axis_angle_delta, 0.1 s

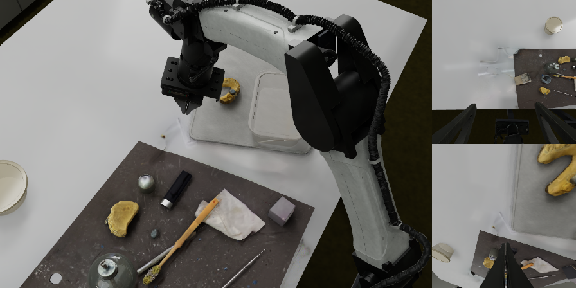R 439 -328 72, 14 14 -98, -90 -39 -18, 2. L 270 271 314, 47 2 -88, 4 -100 0, 94. Camera 119 76 776, 28 -44 -85, -84 -53 0

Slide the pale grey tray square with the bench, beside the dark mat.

right position: 1.4 -0.4 -1.5; rotation: -0.52 -0.80 -0.29 0.3; gripper: 0.1
left position: 0.0 0.0 0.0
